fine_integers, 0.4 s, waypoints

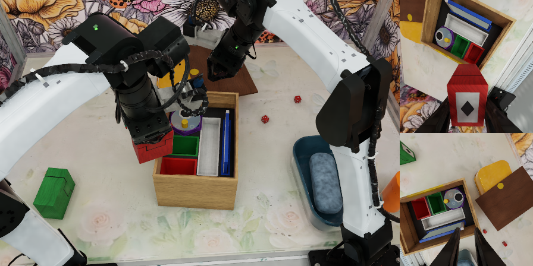R 387 -28 230, 18 38 -91, 91 -42 0, 26. L 198 111 273, 24 -8 -97, -92 -33 -20, 48. Camera -240 47 813, 61 -4 -79, -6 -100 0
38738,-2762,22957,-24113,-15387,-5307,2594,19758,11127,27261,-24726,17730,-3730,4801

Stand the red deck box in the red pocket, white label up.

38737,-2761,22955,-24118,-15387,-5280,2601,21186,5452,27687,-20067,21826,-3857,466
